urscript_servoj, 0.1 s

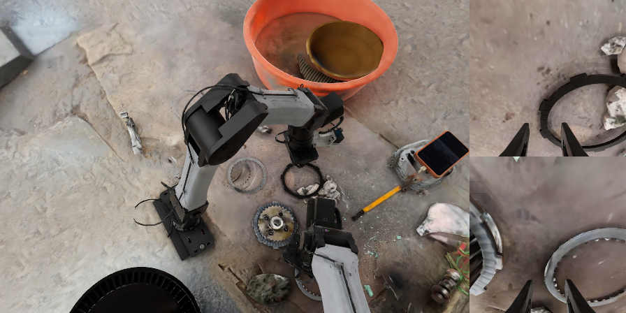R joints 48 102 61 -50 0 22, 196 -12 24, 0 -1 -100, 44 -90 1, 35. L joints 0 109 72 -49 7 19, 354 216 29, 7 -13 -99, -32 -94 10, 34. Camera 14 3 793, 22 37 -90, 86 -52 0
servoj([0.8452, 1.7734, 1.0677, -0.8771, 0.0049, 0.3881]) # right
rq_move(160) # right
servoj([0.0014, 1.9045, 1.2575, -0.8582, 0.1282, 0.3241]) # left
rq_move(163) # left

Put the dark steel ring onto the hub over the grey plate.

servoj([0.8440, 1.7909, 1.0458, -0.8404, -0.0005, 0.3873]) # right
rq_move(163) # right
rq_move(162) # left
